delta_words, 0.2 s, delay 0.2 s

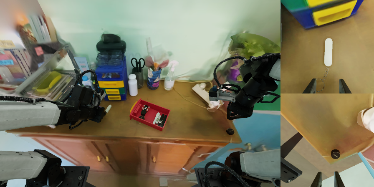R 369 432 280, 0 100 -1, 63 1 78, 19. L -205 513 358, 20 81 56, 94 0 -34, 34. Camera 555, -1 72 69, 100 1 0

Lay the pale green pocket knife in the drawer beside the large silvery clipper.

R right 0 close 1 L right 12 down 20 away 34 tipaway 2 cw 1 open 1
